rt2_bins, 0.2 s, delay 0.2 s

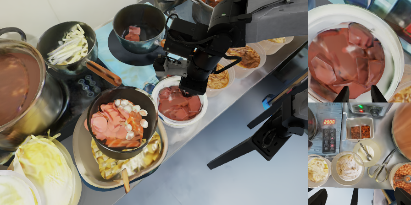R 267 -270 314, 46 2 -89, 2 -100 -1, 92. L 267 403 111, 11 7 -99, 55 -83 0, 31. Camera 111 665 591, 34 -29 -89, -64 -76 0

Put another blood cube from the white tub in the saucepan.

0 128 128 128 128 128 128 0 129 129 124 128 128 128 167
